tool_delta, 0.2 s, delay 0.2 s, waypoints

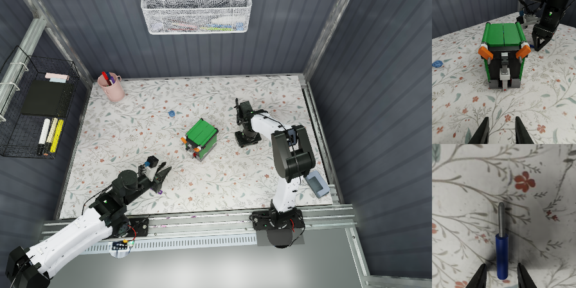R 136 948 492, -3 99 11, 96 0 29, 32. L -187 831 331, 60 35 71, 76 1 -65, 26. Camera 965, 0 89 46, 100 0 0

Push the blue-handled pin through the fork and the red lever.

R500500500500500499471 L500501500500500500501
